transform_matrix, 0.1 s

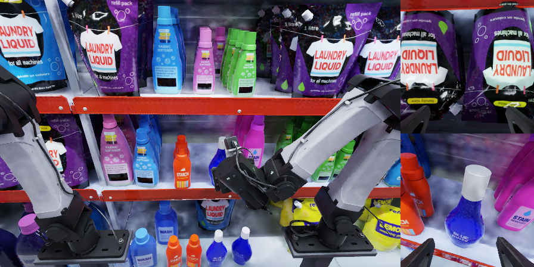R 175 -63 118, 94 19 -29, 24 -96 13, 79. L 110 588 225, 83 -1 -56, 2 100 0, 92. Camera -326 40 519, 87 -3 -49, -3 -100 1
right matrix: 0.251 0.237 0.939 0.175 0.194 -0.962 0.191 -0.063 0.948 0.134 -0.288 0.118; gripper: 0.079
left matrix: -0.559 0.018 0.829 0.110 0.014 1.000 -0.013 0.588 -0.829 0.004 -0.559 0.225; gripper: 0.092

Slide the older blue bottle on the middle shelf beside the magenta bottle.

right matrix: 0.173 0.140 0.975 0.178 0.029 -0.990 0.137 -0.052 0.984 0.004 -0.175 0.139; gripper: 0.078
left matrix: -0.559 0.018 0.829 0.110 0.013 1.000 -0.013 0.588 -0.829 0.004 -0.559 0.225
